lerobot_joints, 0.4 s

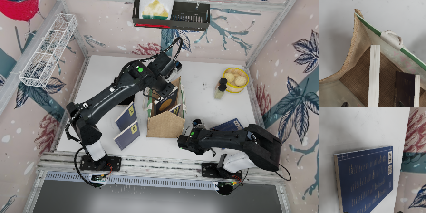R joints 66 83 35 -74 51 51, 162 -267 80, 57 -62 -54, 21 -53 82, 44. L joints -49 98 108 -66 -5 -1, 299 -1 276, 42 -34 -84, -70 -72 -6, 44. Camera -147 23 889, 49 0 -87, 5 -100 3
{"right_j1.pos": 66.1, "right_j2.pos": 82.9, "right_j3.pos": 34.7, "right_j4.pos": -73.7, "right_j5.pos": 51.0, "right_j6.pos": 51.1, "right_grip.pos": 47, "left_j1.pos": -48.9, "left_j2.pos": 98.3, "left_j3.pos": 108.0, "left_j4.pos": -65.8, "left_j5.pos": -5.1, "left_j6.pos": -1.0, "left_grip.pos": 47}

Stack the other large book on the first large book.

{"right_j1.pos": 66.2, "right_j2.pos": 83.2, "right_j3.pos": 35.3, "right_j4.pos": -74.0, "right_j5.pos": 49.8, "right_j6.pos": 51.5, "right_grip.pos": 47, "left_j1.pos": -48.9, "left_j2.pos": 98.4, "left_j3.pos": 108.1, "left_j4.pos": -65.8, "left_j5.pos": -5.1, "left_j6.pos": -0.9, "left_grip.pos": 47}
